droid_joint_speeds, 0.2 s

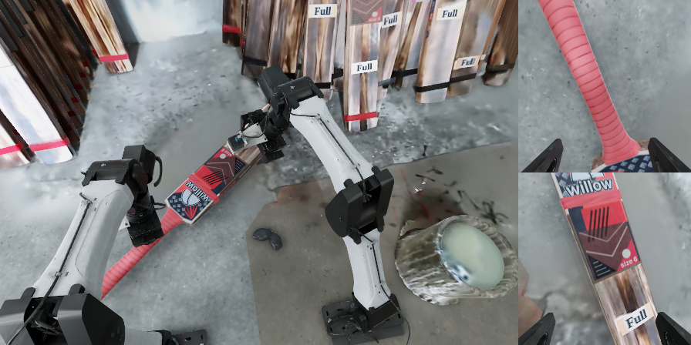R joints 17 133 136 -78 -25 -94, 455 -35 170, 10 48 -87, 90 33 28, 95. L joints -5 98 81 -79 -14 -116, 287 267 132, -8 25 -96, 94 33 1, 81. Camera 65 10 783, 45 -7 -89, -16 -99 0

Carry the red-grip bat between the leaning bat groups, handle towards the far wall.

[0.00, 0.00, -0.04, 0.02, 0.01, 0.01, 0.00, -0.01, -0.03, -0.03, 0.03, -0.01, -0.01, 0.15]
